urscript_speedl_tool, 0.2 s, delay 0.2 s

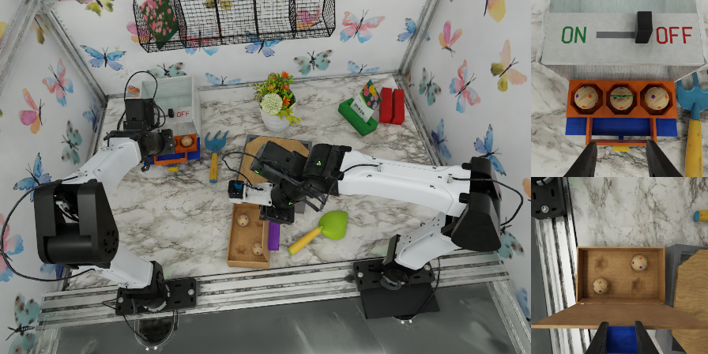R -21 673 300, -45 89 3, 6 0 100, 24. L -317 722 543, -8 80 60, 99 1 13, 44. Camera 860, -2 86 51, 100 3 0

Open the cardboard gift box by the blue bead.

speedl(in_tool([-0.044, -0.002, -0.014, -0.01, 0.03, 0.01]), a=5) # right
rq_move(198) # right
speedl(in_tool([0.000, 0.000, 0.000, 0.00, 0.00, 0.00]), a=5) # left
rq_move(134) # left
